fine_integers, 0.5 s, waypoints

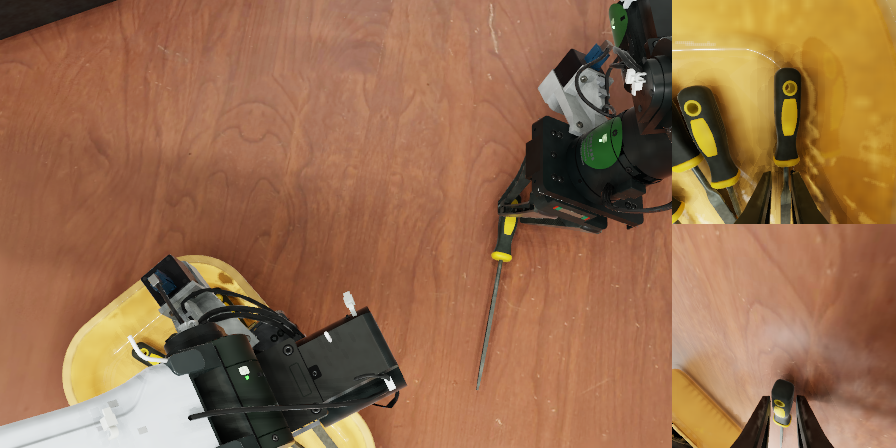R 399 -112 21, -16 47 -87, 1 -88 -47, 20. L 230 81 18, 30 10 -95, 75 -64 17, 14. Camera 144 0 756, 28 5 -96, 18 -98 0
39886,-11183,2144,-26419,-705,2037,2013,23016,8077,1759,27736,13083,4937,1446

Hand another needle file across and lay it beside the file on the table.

39447,-10598,7785,-26311,-1614,2266,4158,22922,8315,899,27893,13099,4797,0
